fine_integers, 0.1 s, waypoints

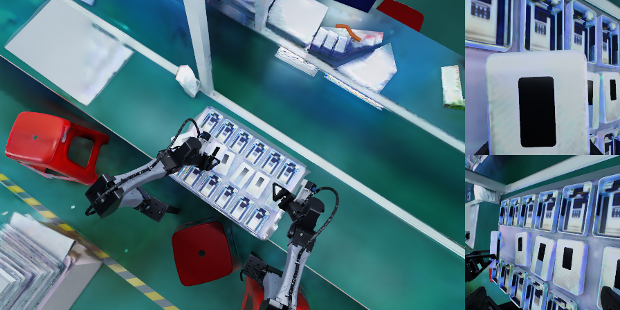R 317 -179 173, 49 65 -58, 8 -69 -72, 92. L 305 130 85, 45 -50 -74, -7 -85 52, 68. Camera 113 -71 1317, 20 11 -97, 49 -87 0
31734,-17911,17258,-22585,1649,-6309,9203,30481,12970,8478,25077,841,6312,6786

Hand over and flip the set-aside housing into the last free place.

28448,-22290,16147,-26685,1504,-6201,9292,31193,17460,6914,28675,-1167,7907,6078
